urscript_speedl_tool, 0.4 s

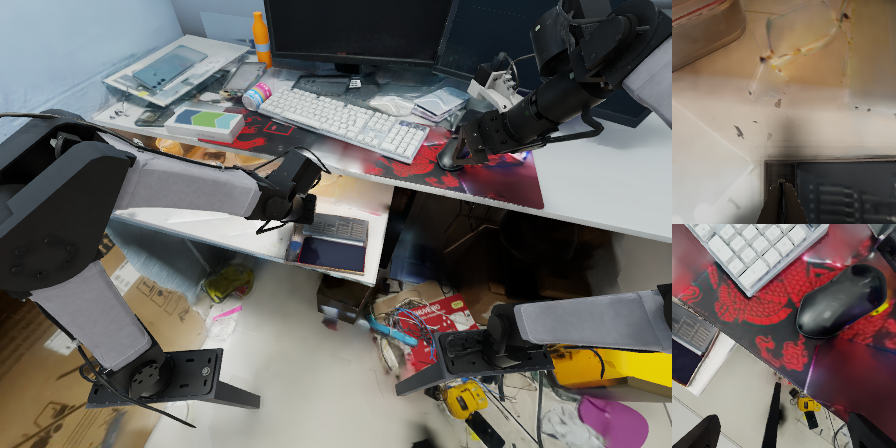R 266 316 396, -17 90 41, 94 1 35, 86. L -75 525 428, 10 79 60, 99 0 -15, 4. Camera 578, 2 81 59, 100 -3 0

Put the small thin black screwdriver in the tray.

speedl(in_tool([0.000, 0.000, 0.000, 0.00, 0.00, 0.00]), a=5) # right
rq_move(14) # right
speedl(in_tool([-0.011, 0.001, 0.017, 0.00, 0.00, 0.01]), a=5) # left
rq_move(255) # left
